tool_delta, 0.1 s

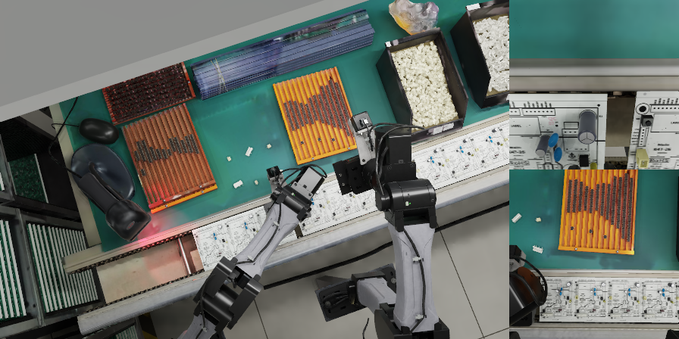R 214 1021 213, -14 89 44, 94 -2 34, 92. L 78 1315 131, 1 100 1, 94 -1 33, 16. Camera 1337, 0 98 19, 100 0 0

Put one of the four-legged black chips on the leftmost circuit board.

R500500500 L500486460500500500499
